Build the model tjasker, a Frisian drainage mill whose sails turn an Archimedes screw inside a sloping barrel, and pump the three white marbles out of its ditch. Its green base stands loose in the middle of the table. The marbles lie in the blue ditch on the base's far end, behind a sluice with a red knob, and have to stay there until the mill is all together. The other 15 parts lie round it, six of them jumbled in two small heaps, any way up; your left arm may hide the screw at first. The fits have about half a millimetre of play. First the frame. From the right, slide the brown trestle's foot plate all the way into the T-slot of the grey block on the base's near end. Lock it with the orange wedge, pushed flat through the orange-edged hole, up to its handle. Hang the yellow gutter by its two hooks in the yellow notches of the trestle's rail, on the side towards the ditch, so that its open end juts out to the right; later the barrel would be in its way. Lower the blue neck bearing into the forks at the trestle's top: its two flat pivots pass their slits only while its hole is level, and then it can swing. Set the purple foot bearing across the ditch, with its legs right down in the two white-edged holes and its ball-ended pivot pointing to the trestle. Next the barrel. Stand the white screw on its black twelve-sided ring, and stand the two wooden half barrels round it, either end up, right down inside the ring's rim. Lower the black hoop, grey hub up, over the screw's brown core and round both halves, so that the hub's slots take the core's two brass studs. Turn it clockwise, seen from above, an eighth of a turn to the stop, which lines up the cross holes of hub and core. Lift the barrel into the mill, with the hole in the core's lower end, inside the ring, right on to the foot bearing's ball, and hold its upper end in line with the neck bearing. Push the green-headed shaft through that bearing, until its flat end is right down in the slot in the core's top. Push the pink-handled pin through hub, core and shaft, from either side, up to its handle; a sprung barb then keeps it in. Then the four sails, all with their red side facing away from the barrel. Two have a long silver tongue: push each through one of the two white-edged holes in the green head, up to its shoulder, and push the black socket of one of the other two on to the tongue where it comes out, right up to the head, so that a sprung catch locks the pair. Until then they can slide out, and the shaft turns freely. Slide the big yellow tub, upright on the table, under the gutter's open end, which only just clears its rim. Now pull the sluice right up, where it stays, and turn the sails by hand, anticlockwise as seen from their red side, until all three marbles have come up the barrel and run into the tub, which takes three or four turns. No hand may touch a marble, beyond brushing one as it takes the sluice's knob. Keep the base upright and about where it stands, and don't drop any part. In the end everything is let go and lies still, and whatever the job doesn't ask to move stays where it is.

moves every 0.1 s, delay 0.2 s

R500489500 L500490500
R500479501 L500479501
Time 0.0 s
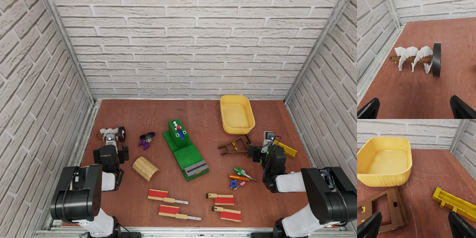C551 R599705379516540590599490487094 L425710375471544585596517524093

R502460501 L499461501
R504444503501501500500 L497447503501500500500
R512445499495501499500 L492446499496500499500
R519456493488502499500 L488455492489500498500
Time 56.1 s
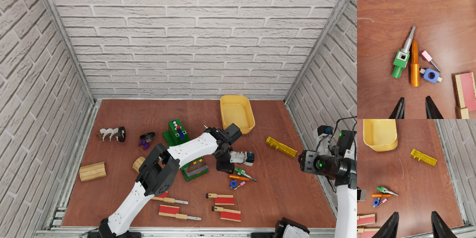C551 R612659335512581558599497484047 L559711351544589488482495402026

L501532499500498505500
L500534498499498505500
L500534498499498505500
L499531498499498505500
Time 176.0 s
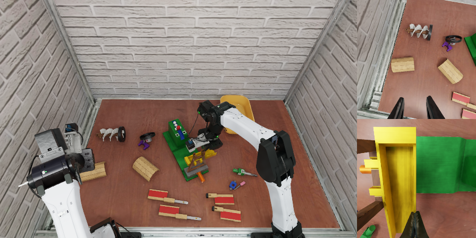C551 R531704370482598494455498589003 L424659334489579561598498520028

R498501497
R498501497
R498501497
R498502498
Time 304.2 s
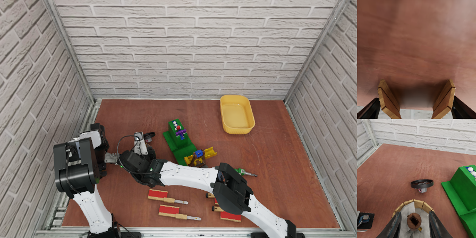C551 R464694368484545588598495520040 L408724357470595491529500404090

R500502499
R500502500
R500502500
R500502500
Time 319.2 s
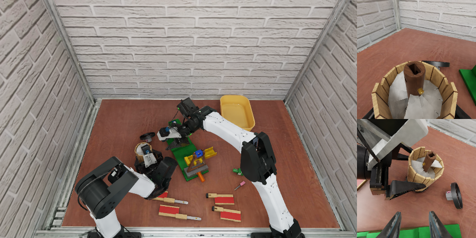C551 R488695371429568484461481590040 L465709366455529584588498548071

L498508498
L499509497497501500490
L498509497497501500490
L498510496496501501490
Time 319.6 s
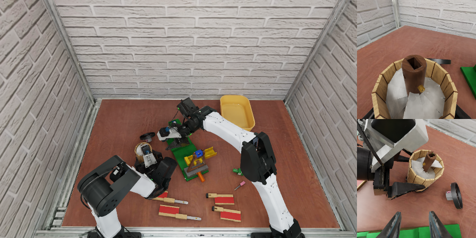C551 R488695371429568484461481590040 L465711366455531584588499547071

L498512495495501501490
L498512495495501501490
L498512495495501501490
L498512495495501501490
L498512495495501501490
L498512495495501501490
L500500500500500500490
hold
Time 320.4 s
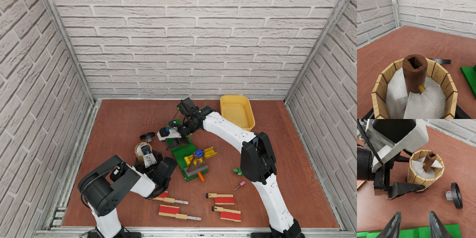C551 R488695371429568484461481590041 L465711366455531584588498547071

hold
hold
L500501500500500500522
L500501500500500500522
L500501500500500500519
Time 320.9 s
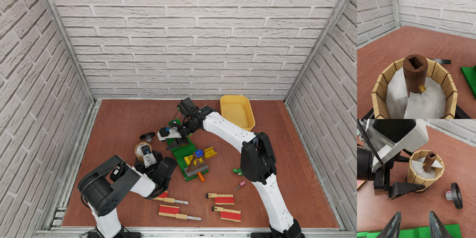C551 R488695371429568484461481590041 L465711366455531584588498547072

L500497500
L499496500
L499496500
L499496500
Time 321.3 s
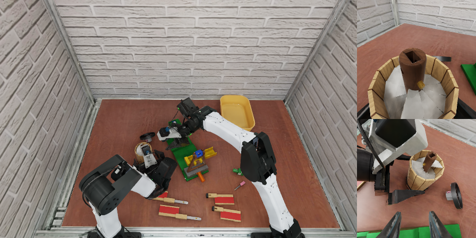C551 R488695371429568484461481590041 L465712366456532584588499547092

L499496500
L499496500
L499496500
L499496500
L499496500
L500497500
L500497500
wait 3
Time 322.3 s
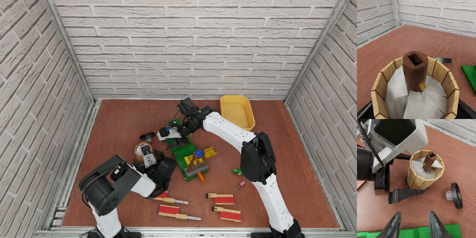C551 R488695371429568484461481590041 L465711366455531584588499547092

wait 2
L506498492
L511496485499501500500
L514491475
L513487470
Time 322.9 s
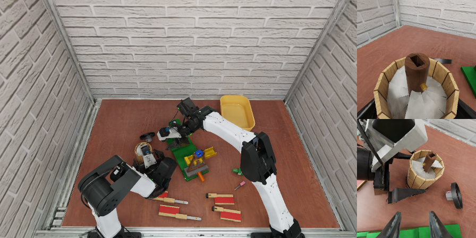C551 R488695371429568484461481590041 L466711365455531584588497548092

L504477472
L495469476498498503500
L483462481497498503500
L478459484496498502500
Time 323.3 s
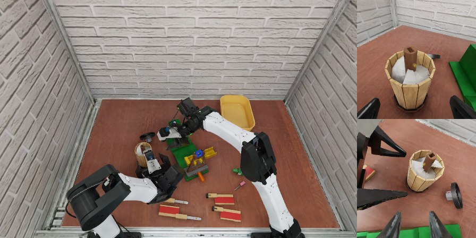C551 R488695371429568484461481590041 L471705357459531586589494545092

L476461483493502497500
L478465481490505491500
L479473478486508487500
L483481475484511485500
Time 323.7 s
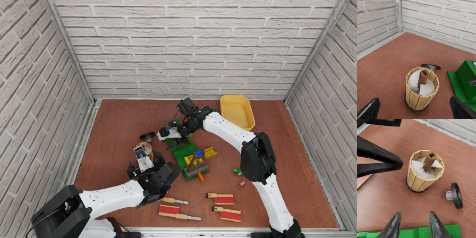C551 R488695371429568484461481590041 L465689352460532586588487546092

L489486478480514487500
L493489481477515489500
L502488498473516494500
L509488512470516497500
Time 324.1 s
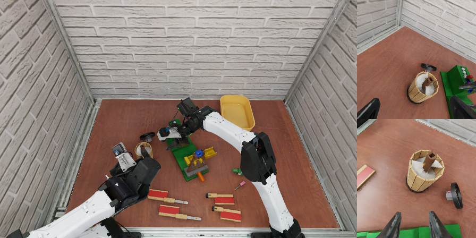C551 R488695371429568484461481590041 L457677346473544586586471542092

L513492524469517498500
L514496530471519497500
L513499525476518496500
L510499525480518494500
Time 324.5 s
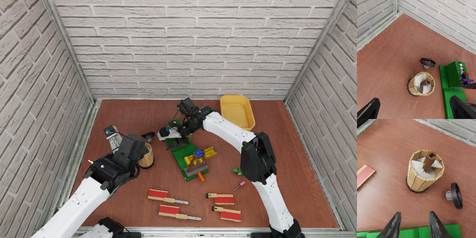C551 R488695371429568484461481590041 L455669352481563575586475544092

L508495528484518491500
L503494534485517490500
L505504537486519489500
L508512537488522489500
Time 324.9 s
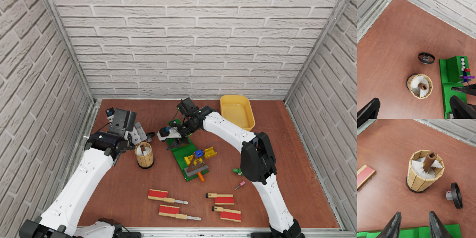C551 R488695371429568484461481590041 L453667363490577563589478540092

L510518532489522489500
L514524529492523490500
L517527527495524491500
L518528526497523491500
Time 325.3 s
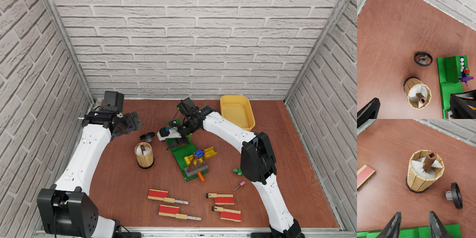C551 R488695371429568484461481590041 L451671374504585553591475532092

L517530527499523491500
L516533528500523490500
L515533526501522490500
L514536524502522489500
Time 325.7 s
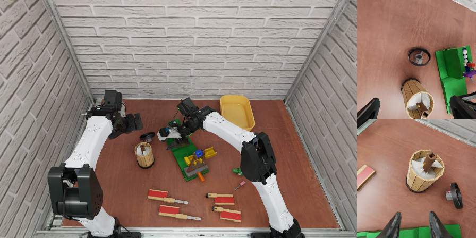C551 R488695371429568484461481590041 L452682381518587545594471518092

L513537521503522489500
L513536518503521489500
L512527513503517490500
L512522510503515490500
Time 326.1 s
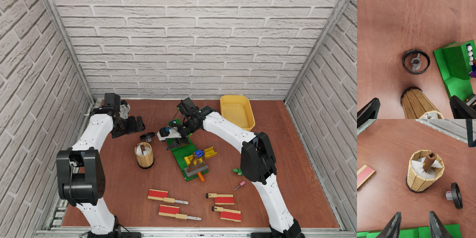C551 R488695371429568484461481590041 L453693387531586540594465503092

L511518508503513491500
L509519507503512491500
L509520505502511492500
L508518504501510492500
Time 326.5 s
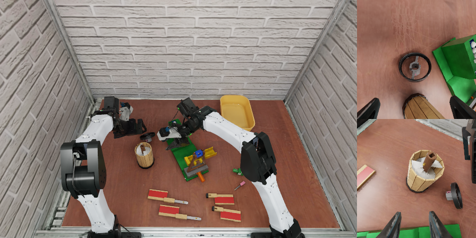C551 R488695371429568484461481590041 L454699390540583538591460492092

L508514503501509492500
L508513503501508492500
L507512502501508493500
L507513502501508493500
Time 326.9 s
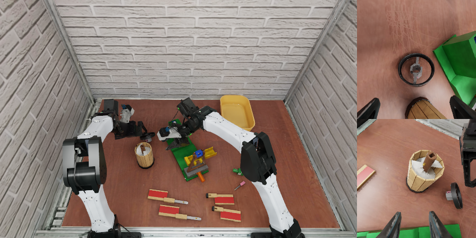C551 R488695371429568484461481590041 L454704391544582537590458486092

L507513501500507493500
L507510500500506493500
L507508499500505494500
L508506499499504494500
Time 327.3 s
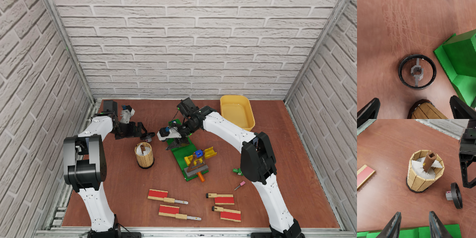C551 R488695371429568484461481590041 L454706392547581536588456483092

L507506499499504494500
L507506499499504494500
L506505499499503495500
L504502500500502497500
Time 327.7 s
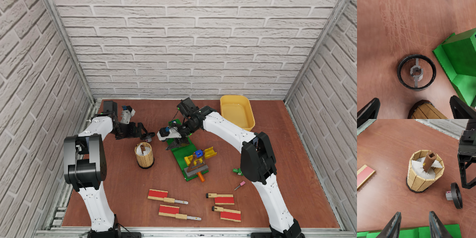C551 R488695371429568484461481590041 L454707392549580535587455481092

L503499500
L501499501
hold
hold
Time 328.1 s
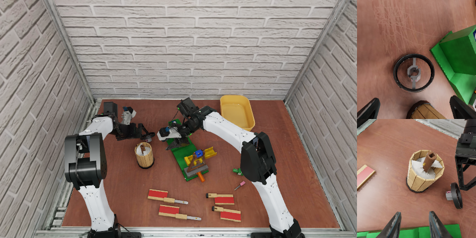C551 R488695371429568484461481590041 L455708392552578534585452480092

hold
L503505503
L506509505500501500500
L507513507
L507514508
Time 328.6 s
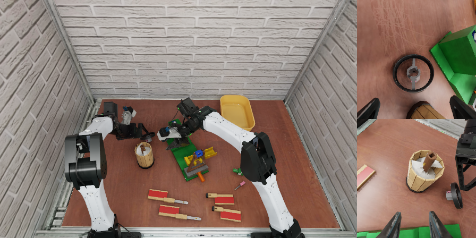C551 R488695371429568484461481590041 L455708393553578534585452479092

L507509507
L508505507
L508503507
L508504506
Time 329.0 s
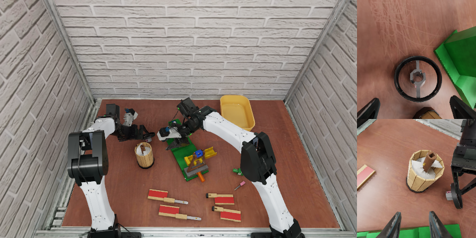C551 R488695371429568484461481590041 L456713394553578533585451479092

L508506506
L507507505
L506506504
L504503503
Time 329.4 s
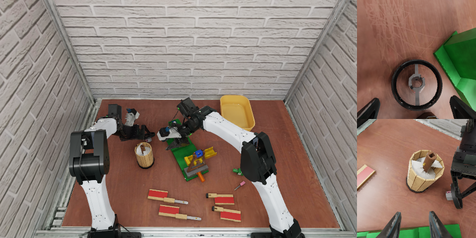C551 R488695371429568484461481590041 L458714395554578534584451478092

L503502502
L503501501
L503501501
L503502501
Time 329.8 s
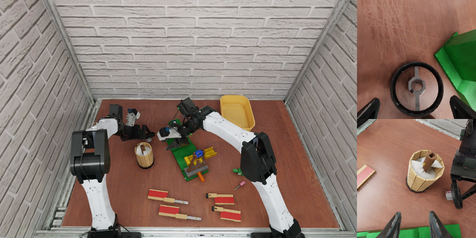C551 R488695371429568484461481590041 L459715396554577534584451477092

L502502501
hold
hold
L498499501
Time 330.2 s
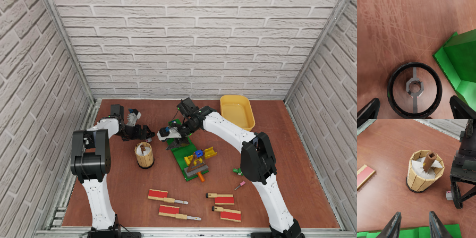C551 R488695371429568484461481590041 L460716396554577533584451478092

hold
hold
hold
hold
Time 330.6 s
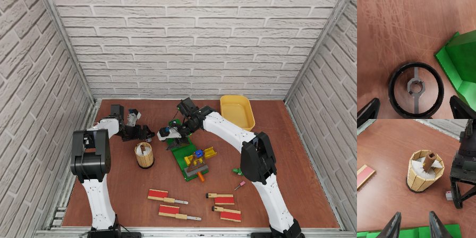C551 R488695371429568484461481590041 L459716396553578533585451479092

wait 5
L502501503
L505504505501499499500
L506507505
L507510505
L506511503
L505512502
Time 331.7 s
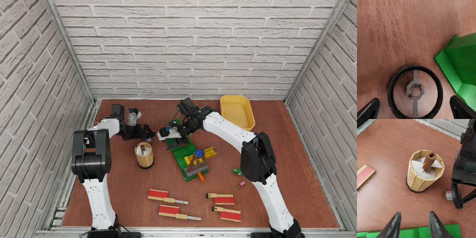C551 R488695371429568484461481590041 L460716397553577535585451479092

L505512502
L504510501
L504509501
L503508500
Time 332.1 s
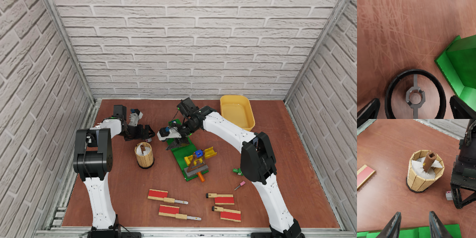C551 R488695371429568484461481590041 L462718398553577535585451479092

L503507500
L502507499
L502506499
L501506499
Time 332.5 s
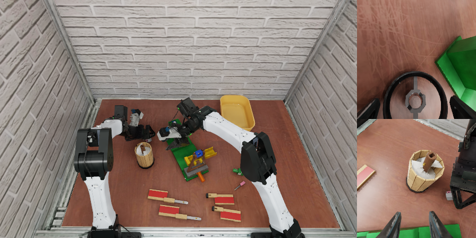C551 R488695371429568484461481590041 L462719399553577535585451479092

L501506498
L501505498
L501504498
L501503498
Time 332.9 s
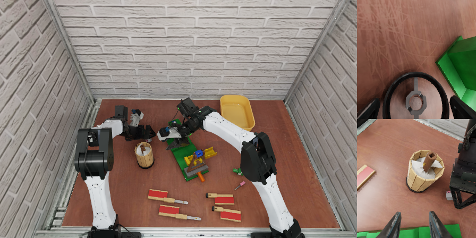C551 R488695371429568484461481590041 L462720399553577535585451479092

L501503498
L500503497
L500502498
L500502498
hold
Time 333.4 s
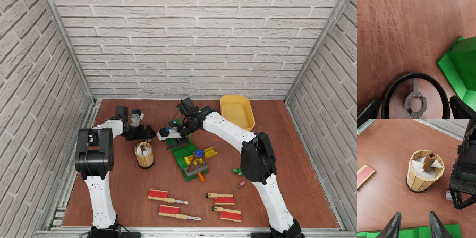C551 R488695371429568484461481590041 L463720399553577535585451479092

hold
L500500499500500500460
L500500499500500500460
L500500499500500500460
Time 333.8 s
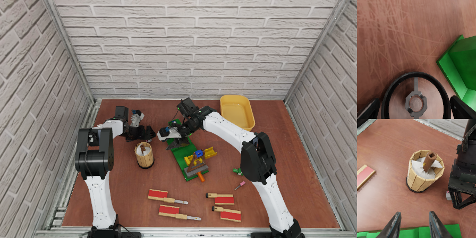C551 R488695371429568484461481590041 L463720399553577535585451479086

L500500500500500500460
L500500500500500500460
hold
hold
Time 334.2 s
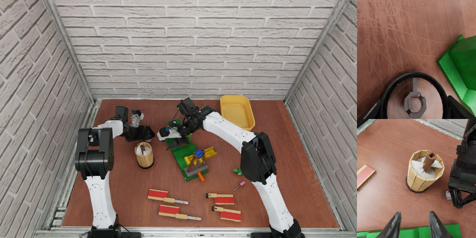C551 R488695371429568484461481590041 L463720399553577535585451479080

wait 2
R495493496504502500506 L497494500
R490485491509503500506 L494488501
R487472488515507502500 L493478501
R482452485521509505500 L494467501500499499490
R480435486525511509500 L495454503499494495490
R481429491527514512500 L495442506499489491490
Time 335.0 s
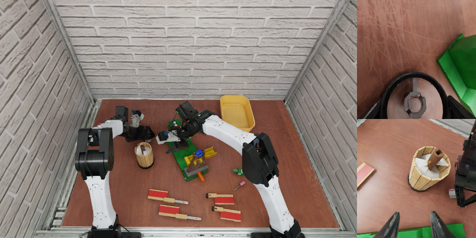C551 R487696367431571488463479590045 L463720398553578533585451480080

R487433494525516514500 L498435506498485486490
R491438494522518515500 L500434505497483483490
R494439493520518518500 L503437502495482481490
R496435492519519520500 L504440500494482479490
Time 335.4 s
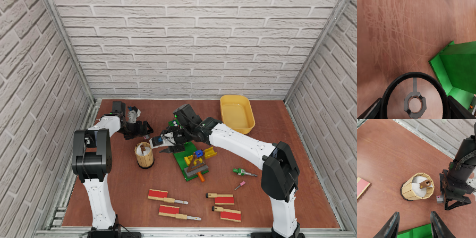C551 R483679360425566510472456585045 L462711398554577534583445492080

R501431490518519523500 L505440499493483479490
R504427489517519525500 L505439498494483478490
R509427488515518527500 L505437497493484478490
R512427487513518528500 L505437496493484478490
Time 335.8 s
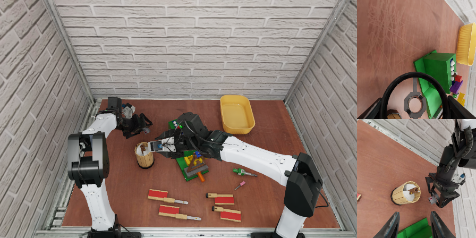C551 R483667353420553530490441580045 L463700397560571538572432512080

R517430486511517529500 L505437494492485478490
R520431485510517530500 L505437492492485478490
R524434485508516531500 L505436491492486477490
R527435486506516533500 L505435489491486477490
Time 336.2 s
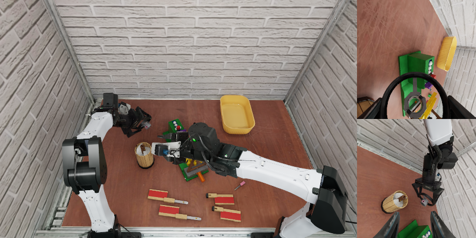C551 R486652346417533544512432573045 L465689395565564541555423531080

R524442492502515533500 L506436487490487477490
R520448498498514533500 L506437486490488477490
R511458510493513532500 L506437484490489477490
R505468518490512531500 L506436483489489477490
